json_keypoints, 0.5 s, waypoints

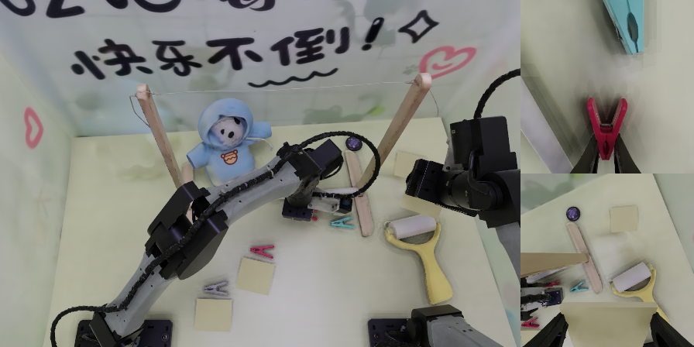R 252 -295 234, 41 -4 -91, -30 -95 -9, 75. L 282 -79 14, -3 -14 -99, -98 21 0, 16. Camera -11 21 872, 41 0 -91, 0 -100 0
{"right": {"points": [202.2, -289.8, 343.6, 266.2, -249.8, 239.0, 237.5, -339.7, 230.0]}, "left": {"points": [285.0, -62.4, 132.4, 264.0, -75.5, 13.6, 299.2, -83.0, 13.7]}}

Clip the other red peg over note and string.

{"right": {"points": [202.3, -289.7, 343.7, 265.6, -252.2, 238.8, 238.4, -337.3, 230.3]}, "left": {"points": [281.9, -61.6, 134.4, 262.7, -74.0, 15.6, 292.3, -80.3, 15.4]}}
